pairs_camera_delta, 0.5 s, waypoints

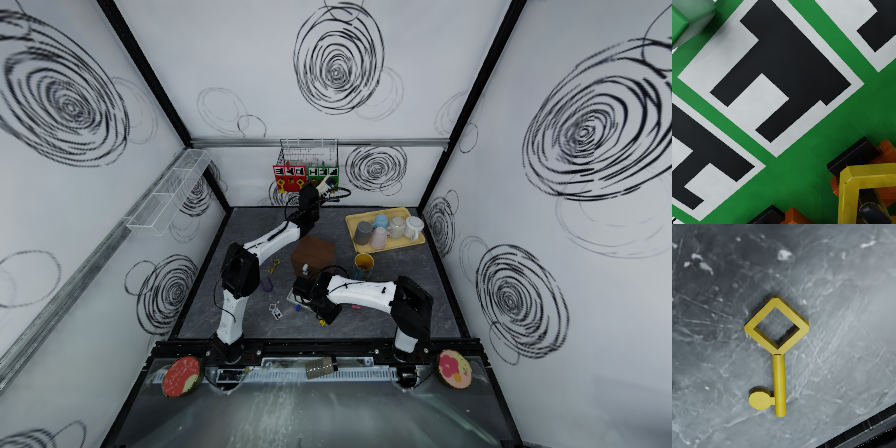R -38 338 771, -1 64 76, 78 49 -40, 46. L -94 -171 875, -3 -76 65, 68 46 57, 46. Camera 892, 1 -64 -77

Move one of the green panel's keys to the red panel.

R: position x=+0 y=+0 z=+0 grip=+1 | L: position x=+1 y=-1 z=-1 rotation rx=+0.1 ry=+0.2 rz=+0.2 grip=-29
